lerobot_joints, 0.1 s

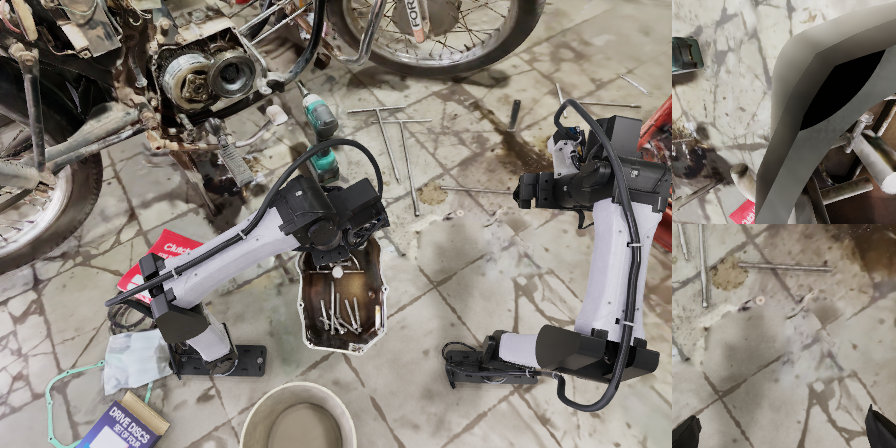R joints -13 76 99 -84 -6 -10, 274 -353 318, 49 0 -87, -1 -100 -1, 92. L joints -62 93 105 -91 -18 15, 192 65 274, 38 -3 -93, -89 -28 -35, 5. Camera -160 38 960, 49 2 -87, 3 -100 0
{"right_j1.pos": -12.9, "right_j2.pos": 76.5, "right_j3.pos": 99.0, "right_j4.pos": -84.3, "right_j5.pos": -5.8, "right_j6.pos": -10.4, "right_grip.pos": 100, "left_j1.pos": -61.8, "left_j2.pos": 92.7, "left_j3.pos": 105.4, "left_j4.pos": -90.6, "left_j5.pos": -17.9, "left_j6.pos": 14.6, "left_grip.pos": 6}

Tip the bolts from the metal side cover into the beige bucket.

{"right_j1.pos": -12.9, "right_j2.pos": 76.5, "right_j3.pos": 99.0, "right_j4.pos": -84.3, "right_j5.pos": -5.8, "right_j6.pos": -10.4, "right_grip.pos": 100, "left_j1.pos": -66.1, "left_j2.pos": 93.7, "left_j3.pos": 111.2, "left_j4.pos": -91.0, "left_j5.pos": -26.4, "left_j6.pos": 24.6, "left_grip.pos": 0}
